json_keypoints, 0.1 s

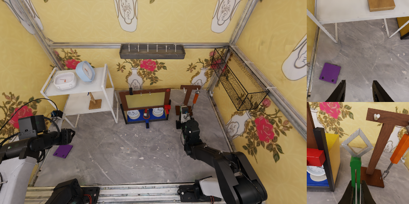R 390 -249 155, 98 5 -19, 8 -99 13, 11. L 236 345 215, 62 0 -78, 2 -100 1, 44. Camera -63 -63 801, 65 -2 -76, -2 -100 1
{"right": {"points": [272.0, -255.5, 177.8, 388.6, -234.3, 153.3, 390.9, -264.7, 157.5]}, "left": {"points": [162.0, 344.6, 309.2, 237.0, 313.1, 215.3, 235.9, 377.0, 214.7]}}

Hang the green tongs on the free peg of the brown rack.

{"right": {"points": [315.1, -264.4, 194.3, 435.5, -258.9, 197.7, 434.3, -282.4, 197.5]}, "left": {"points": [161.9, 344.6, 309.1, 237.0, 313.1, 215.3, 235.9, 377.1, 214.8]}}
